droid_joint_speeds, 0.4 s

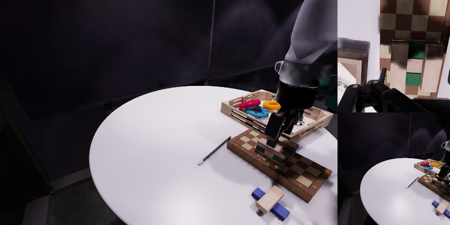R joints 20 -3 -3 -145 -3 141 14, 438 133 85, 1 -1 -100, -14 99 -1, 88. Camera 257 557 387, 78 -38 -49, -46 -89 -4

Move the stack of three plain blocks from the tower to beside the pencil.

[-0.02, -0.01, 0.02, -0.01, 0.00, 0.01, -0.01, 0.00]
